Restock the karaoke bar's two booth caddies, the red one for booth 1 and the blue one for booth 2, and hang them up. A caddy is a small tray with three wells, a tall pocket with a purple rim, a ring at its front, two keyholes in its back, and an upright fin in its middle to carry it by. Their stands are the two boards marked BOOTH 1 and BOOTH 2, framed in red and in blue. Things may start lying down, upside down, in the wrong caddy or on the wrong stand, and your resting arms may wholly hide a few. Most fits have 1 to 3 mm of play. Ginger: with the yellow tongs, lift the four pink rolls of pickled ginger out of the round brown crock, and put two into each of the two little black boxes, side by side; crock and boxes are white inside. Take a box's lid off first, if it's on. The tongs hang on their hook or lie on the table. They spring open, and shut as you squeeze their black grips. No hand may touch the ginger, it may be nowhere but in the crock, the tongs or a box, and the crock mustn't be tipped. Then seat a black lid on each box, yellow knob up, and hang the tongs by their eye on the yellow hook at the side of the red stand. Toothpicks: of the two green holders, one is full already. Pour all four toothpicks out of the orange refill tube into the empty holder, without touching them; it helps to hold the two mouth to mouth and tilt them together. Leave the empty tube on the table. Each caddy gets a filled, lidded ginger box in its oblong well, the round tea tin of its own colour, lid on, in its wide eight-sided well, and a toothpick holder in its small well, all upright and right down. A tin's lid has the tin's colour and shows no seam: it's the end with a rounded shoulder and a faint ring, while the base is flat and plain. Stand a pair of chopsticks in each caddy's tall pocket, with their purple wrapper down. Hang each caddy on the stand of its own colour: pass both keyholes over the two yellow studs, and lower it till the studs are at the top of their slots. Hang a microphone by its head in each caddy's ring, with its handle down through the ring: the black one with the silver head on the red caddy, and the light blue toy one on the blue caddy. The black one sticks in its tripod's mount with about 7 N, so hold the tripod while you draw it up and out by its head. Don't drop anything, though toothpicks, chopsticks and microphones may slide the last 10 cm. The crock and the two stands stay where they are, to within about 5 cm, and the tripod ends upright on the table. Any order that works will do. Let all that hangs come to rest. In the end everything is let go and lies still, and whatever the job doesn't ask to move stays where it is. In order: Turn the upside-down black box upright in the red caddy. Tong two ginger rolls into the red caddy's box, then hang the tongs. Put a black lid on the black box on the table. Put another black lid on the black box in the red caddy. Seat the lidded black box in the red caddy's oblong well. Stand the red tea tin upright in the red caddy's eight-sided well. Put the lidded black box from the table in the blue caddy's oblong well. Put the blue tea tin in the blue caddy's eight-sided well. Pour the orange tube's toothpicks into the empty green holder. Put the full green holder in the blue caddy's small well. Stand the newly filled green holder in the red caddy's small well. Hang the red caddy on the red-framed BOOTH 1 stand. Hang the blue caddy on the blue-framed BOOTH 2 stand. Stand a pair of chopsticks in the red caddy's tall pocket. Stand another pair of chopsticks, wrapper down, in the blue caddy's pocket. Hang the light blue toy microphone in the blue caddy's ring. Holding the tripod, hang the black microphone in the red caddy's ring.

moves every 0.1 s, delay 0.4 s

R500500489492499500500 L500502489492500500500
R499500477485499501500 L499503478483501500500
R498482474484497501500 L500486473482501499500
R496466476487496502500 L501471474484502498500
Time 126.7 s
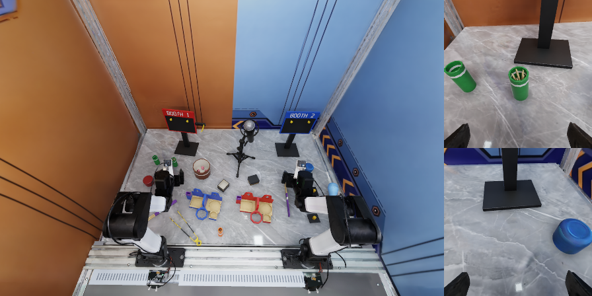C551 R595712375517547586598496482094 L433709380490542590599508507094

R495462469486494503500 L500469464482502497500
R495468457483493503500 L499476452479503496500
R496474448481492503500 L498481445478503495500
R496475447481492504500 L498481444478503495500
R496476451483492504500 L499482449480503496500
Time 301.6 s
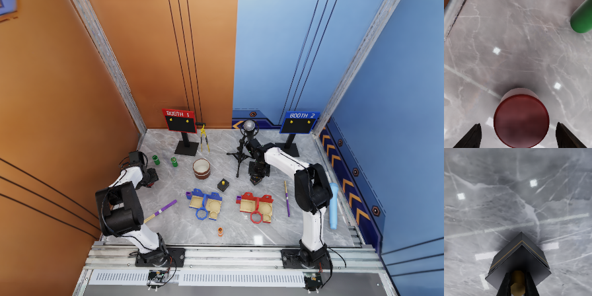C551 R545715371502599511598501481013 L402716367481593532587501549072

R500498500
R500498500
hold
hold
hold
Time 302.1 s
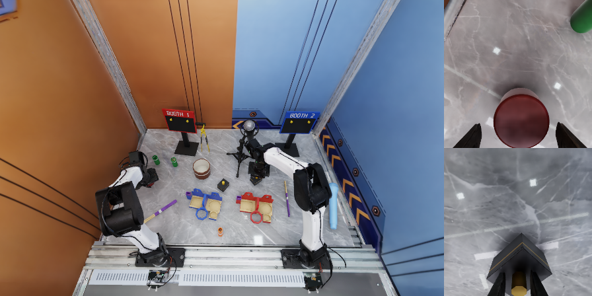C551 R545716371502599510598500481024 L402716367481593532587501549071

hold
hold
hold
R501490496499499499500
R502482492498499499500
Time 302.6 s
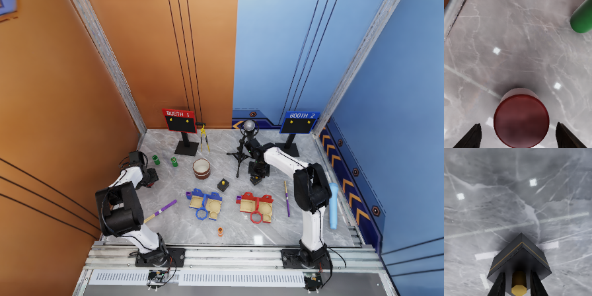C551 R545715371502599510598500480024 L402716367481593532587501549072

R500475494500496499500
R499472497502492500500
R501472494503484501540
R504472490504478501540
R508474481504473501526
R511480473503471501506
R509489475502469501500
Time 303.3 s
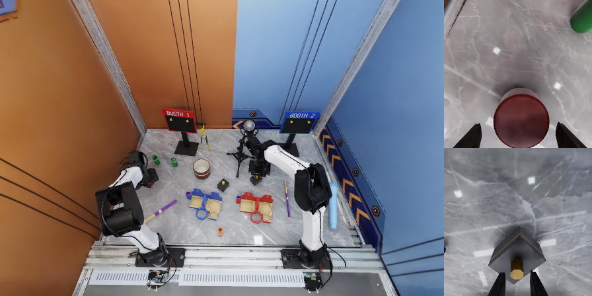C551 R546711371503600508598499483034 L402716367481593532587501549072

R505495482503469502500
R500502495503470502500
R497508504503472503500
R493509511502475503500
R493512512501479503500
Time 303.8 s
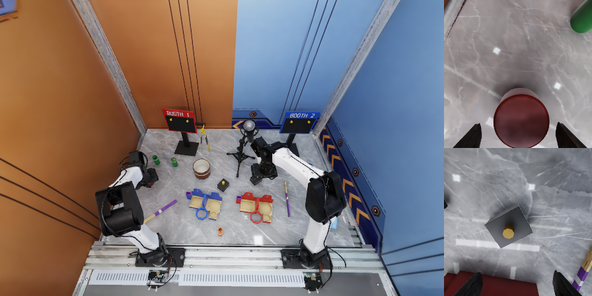C551 R549704363501599512599498513069 L402716367481593532587501549072

R493513510500484503500
R492511510500487503500
R492507510501488504500
R492505511502489504500
R493505509501491504500
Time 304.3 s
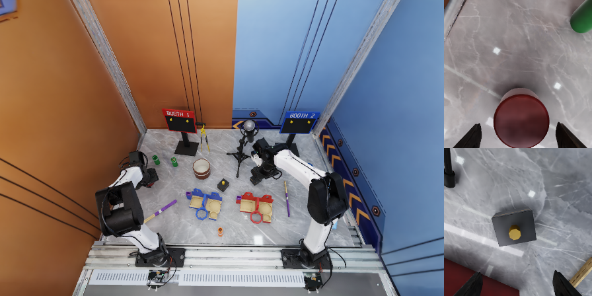C551 R550706364497599512592497540069 L402716367481593532587501549072

R494506508501492503500
R495507507500492503500
R495506505500493503500
R496504505500495503500
R495502504500496504500
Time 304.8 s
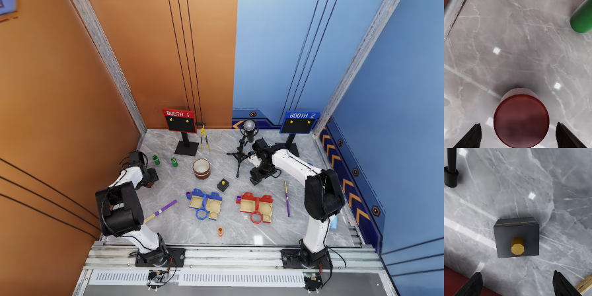C551 R549709367496599512586497550069 L402716367481593532587501549072

R495501504500497504500
R496502503500498504500
R496502503500498504500
R497502502500499503500
R498502500
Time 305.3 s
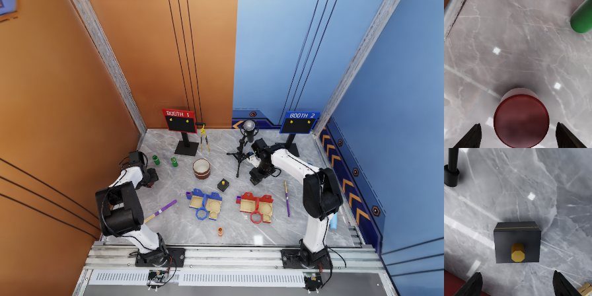C551 R548710368496599511584497555069 L402716367481593532587501549072

R498502499
hold
R500502498
R501502498
R501502498
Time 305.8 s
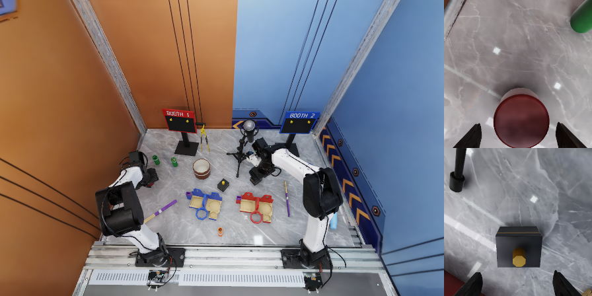C551 R547711369492599512583500556069 L402716367481593532587501549072

R501502498
R501502498
R501502498
R501501498
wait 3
R500507503501500500500
R499512507
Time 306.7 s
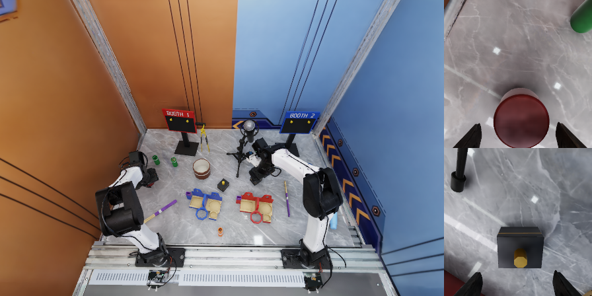C551 R547711369492599512583500556069 L402716367481593532587501549072

R499512507502501501500
R499511507
R499509506
R499506507502501501500
R499507506
R499508505
R499506504501500500500
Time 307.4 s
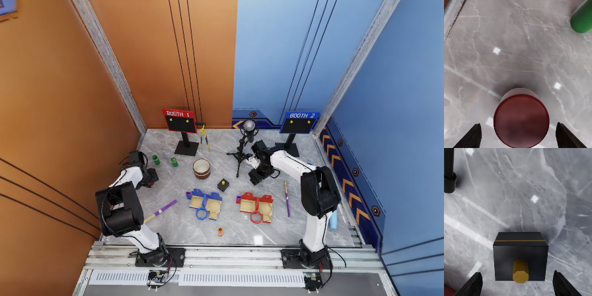C551 R547715369492599511583500556069 L402716367481593532587501549072

R499507502
R500507501500500500500
R500505501
R499502502
R499500503
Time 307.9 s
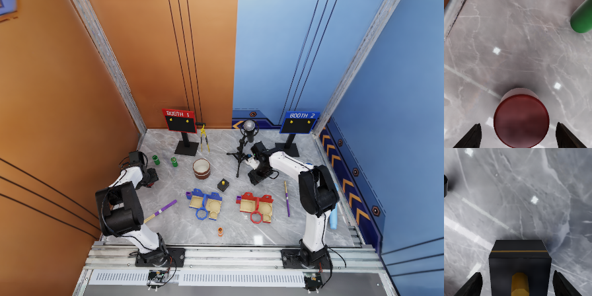C551 R547718370492599512583500556069 L402716367481593532587501549072

R499499502
R499499502
R499499502
R499499502
R499499502
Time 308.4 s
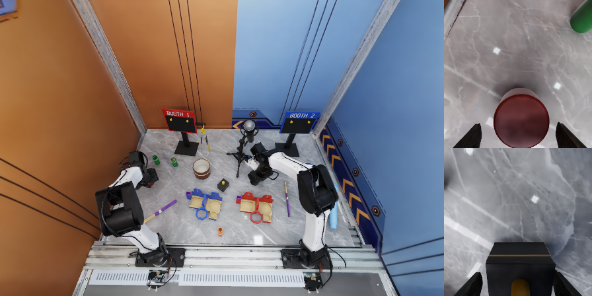C551 R547720370492599511583500556069 L402716367481593532587501549072

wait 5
R500499501500500500494
R500499501500500500494
R500499501500500500488
R500498501500500500488
R500498501500500500488
R500499500500500500488
R501500499500500500488
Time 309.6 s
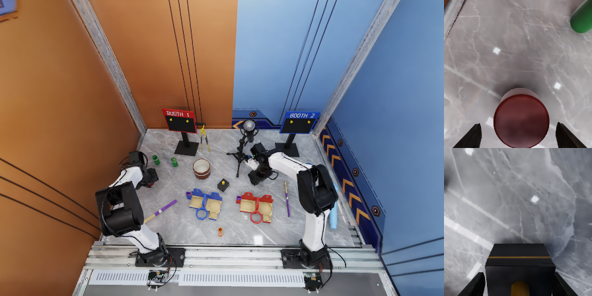C551 R547720370492599511583500556062 L402716367481593532587501549072

R501500499500500500494
R501500499500500500494
R501500499500500500494
R501500499500500500504
hold
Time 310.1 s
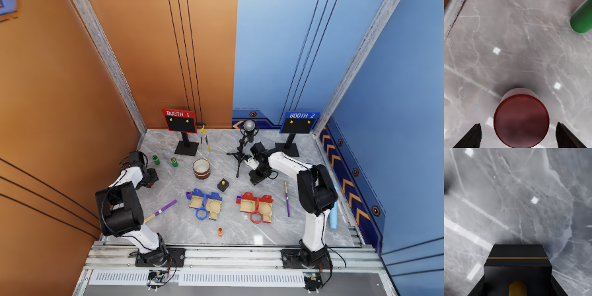C551 R546720370492599512583500556050 L402716367481593532587501549072

hold
R505489493497504498500
R509478486494507496500
R509463482495513495500
R506450480499518494500
R503443469502520494500
R501440459504520494500
R499445450503520494500
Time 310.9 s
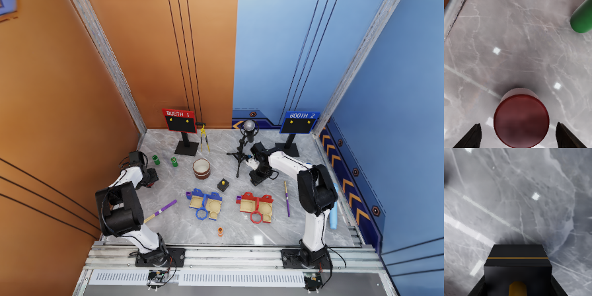C551 R547718368494600507585501553051 L402716367481593532587501549072

R501452447502521494500
R502459445502524493500
R502462444503527492500
R493467453505525494500
R485471464508523496500
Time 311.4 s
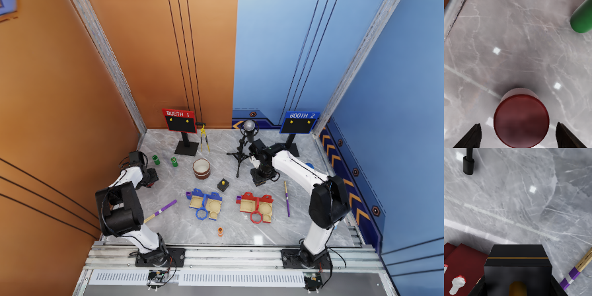C551 R546699356499599511594497535051 L402716367481593532587501549072

R485476479509518498500
R484487488510515499500
R484497493509513499500
R490500497507510498500
R493503500506507498500
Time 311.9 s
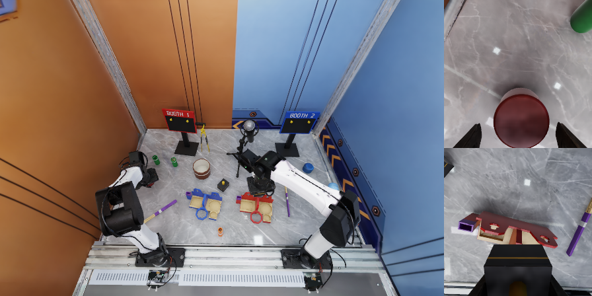C551 R539687337507599513599491513051 L402716367481593532587501549072

R496505503505505497500
R497506504505504497500
R498508503504503497500
R499508503504503497500
R500508503504502497500
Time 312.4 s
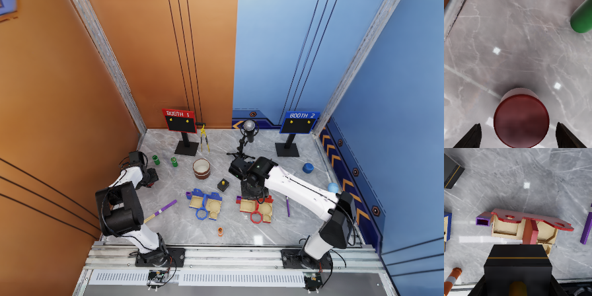C551 R533686333509598517600491501051 L402716367481593532587501549072

R499508504504502497500
R499509504504502497500
R499509504504502497500
R499509503504502497500
R499508503504502497500
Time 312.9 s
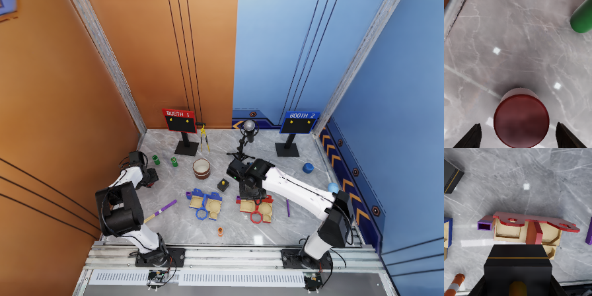C551 R532689333509598518600491497051 L402716367481593532587501549072

R499508503505502498500
R500508503504502497500
R501508503504501497500
R500507504504501498500
R501509504504501497500
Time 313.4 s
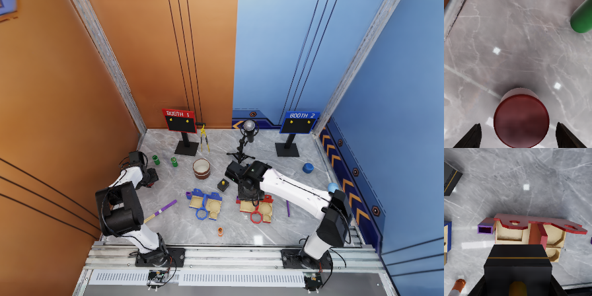C551 R531691333510598519599491495051 L402716367481593532587501549072

R501506504504501497500
R501504503504501497500
R501502503504500497500
R502502502504500497500
R502502502503500497500
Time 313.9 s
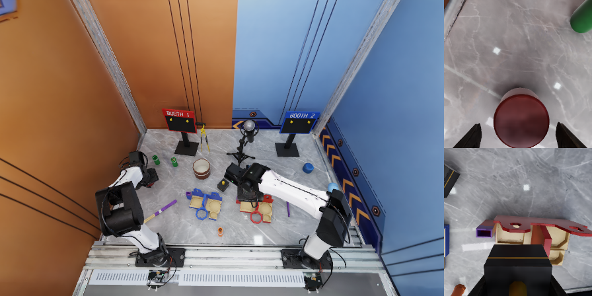C551 R530694334510598519599491493051 L402716367481593532587501549072

R503502502503500497500
R502501502503500498500
R502501502
hold
hold
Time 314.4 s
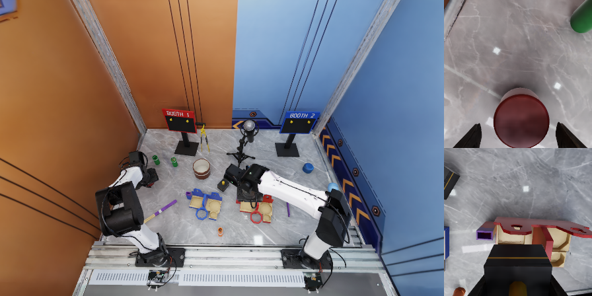C551 R530695334511597521599491493051 L402716367481593532587501549072

hold
hold
hold
R499502499
R499504500500501500500
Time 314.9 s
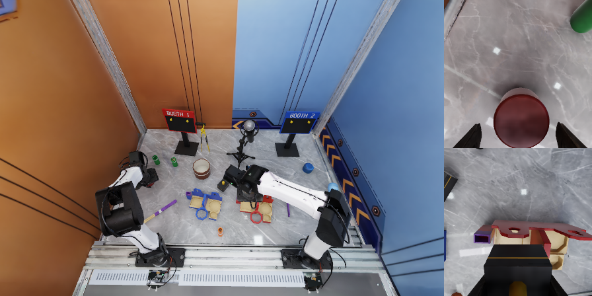C551 R531695334513596523599489492051 L402716367481593532587501549072

R499506500
R498507500
R498508500500502500500
R498508501
R498508501
R498508501
R498508501501501500500
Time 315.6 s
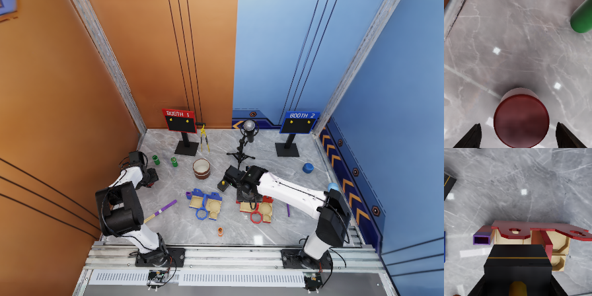C551 R531697334513596523599489491051 L402716367481593532587501549072

R499508501
R499508501
R499508501501501500500
R499508501
R499508501
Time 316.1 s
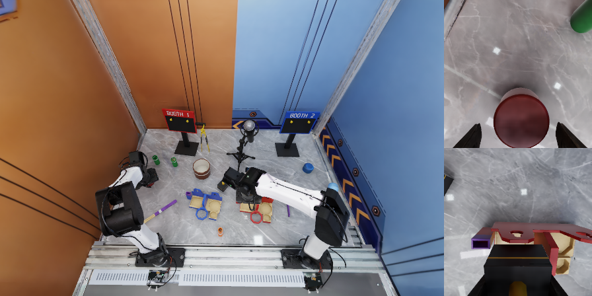C551 R530699334513596523599489490051 L402716367481593532587501549072

R498507501500501500500
R498507501
R499508501501502500500
R499508500
R499508500
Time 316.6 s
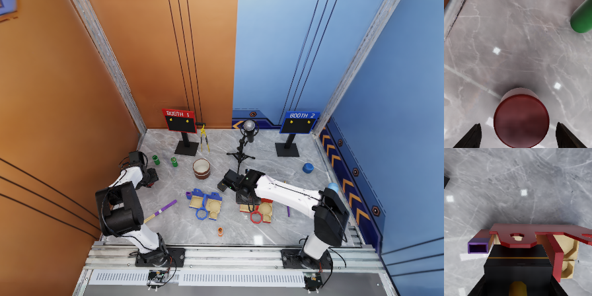C551 R530702334513596524599489489051 L402716367481593532587501549072

R499507501
R499508501
R499508501
R499508501500501500500
R499508501
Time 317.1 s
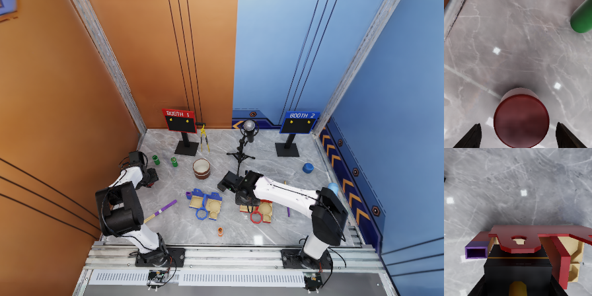C551 R530705334513596525599489487051 L402716367481593532587501549072

R499508501501501500500
R499508501
R499508501
R499507501501501500500
R500508500500501499500
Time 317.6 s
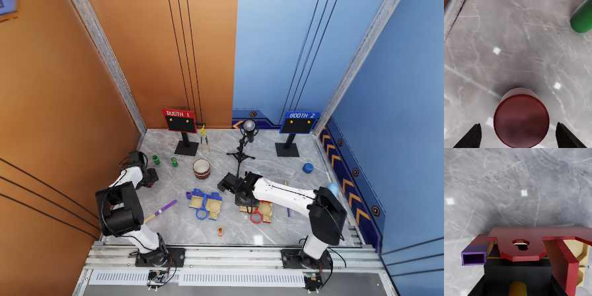C551 R530707335513596525599490487051 L402716367481593532587501549072

R501508500
R501506500
R501504500
hold
hold
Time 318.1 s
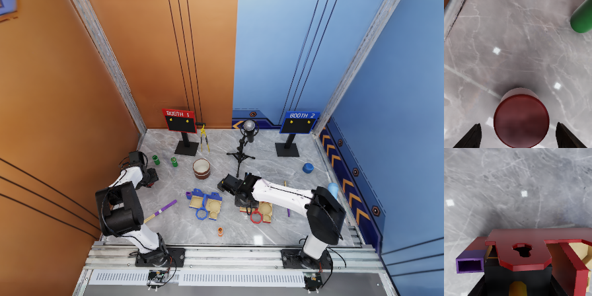C551 R530710335514596525598490486051 L402716367481593532587501549072

hold
hold
hold
hold
hold
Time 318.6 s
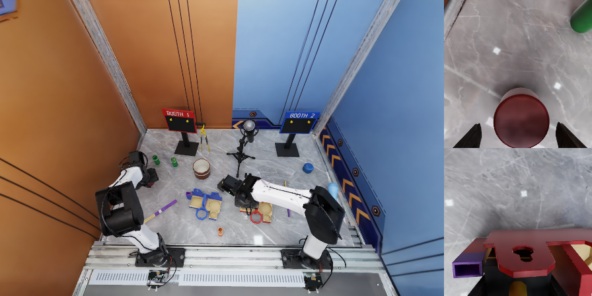C551 R530711335514596525598489485051 L402716367481593532587501549072

R499504499500502499500
R499509498500503499500
R499510498
R499509498
R498505499
R496504499
R495504498
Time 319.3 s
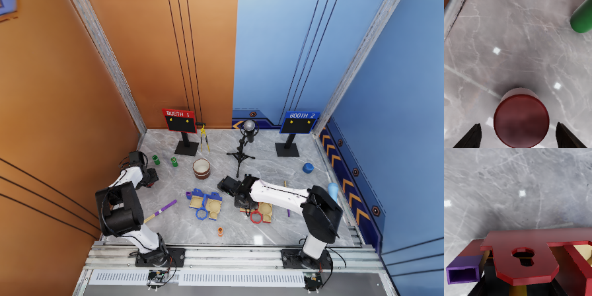C551 R530713334516596525598488484051 L402716367481593532587501549072

R495505498
R496505498
R496504498
R496504498
R496504497499500501500
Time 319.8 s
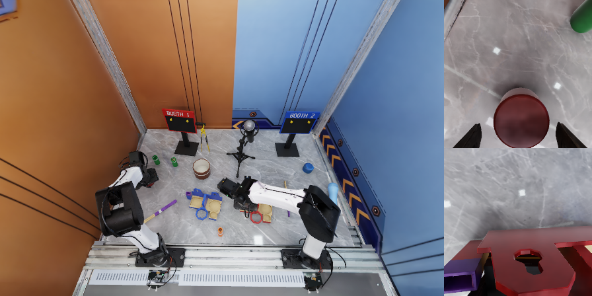C551 R529715333516596525598488483051 L402716367481593532587501549072

R497504498
R497503499497500503500
R498502499497500504500
R498502499496500505500
R497502498496499505500
